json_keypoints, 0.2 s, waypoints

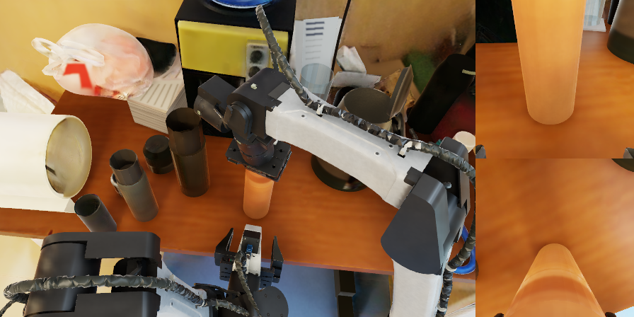R 295 -57 172, 31 -16 -94, -47 -88 0, 61. L 190 -41 58, 96 -19 -19, -20 -98 -1, 88. Camera -93 -2 715, 60 -1 -80, -1 -100 1
{"right": {"points": [257.6, -38.4, 285.0, 313.5, -21.5, 172.6, 275.6, -93.2, 172.2]}, "left": {"points": [74.3, -17.7, 81.0, 178.8, -94.2, 57.1, 200.5, 12.1, 58.1]}}

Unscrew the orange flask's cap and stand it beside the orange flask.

{"right": {"points": [257.0, -41.1, 285.9, 310.0, -35.7, 174.0, 280.6, -90.4, 174.6]}, "left": {"points": [74.3, -17.6, 80.9, 179.0, -93.6, 57.1, 200.4, 11.8, 58.1]}}
